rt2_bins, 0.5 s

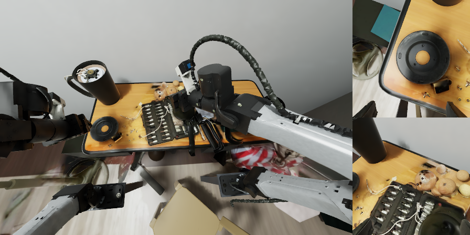R 335 -36 199, 65 54 -53, 57 -81 -13, 93. L 230 330 152, 38 13 -92, 34 -94 1, 72. Camera 55 4 562, 44 -7 -90, -8 -100 4

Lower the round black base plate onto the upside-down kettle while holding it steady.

0 140 173 112 140 108 147 0 126 129 104 128 130 142 59
